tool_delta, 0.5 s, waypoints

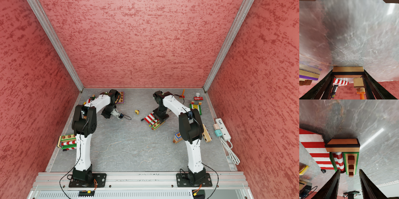R 75 836 484, -14 99 -9, 65 2 -76, 44. L -313 877 566, -33 94 11, -33 0 -95, 63. Camera 893, 1 77 63, 100 -1 0

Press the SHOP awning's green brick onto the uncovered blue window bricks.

R499504506498500501499 L500500500500500500487
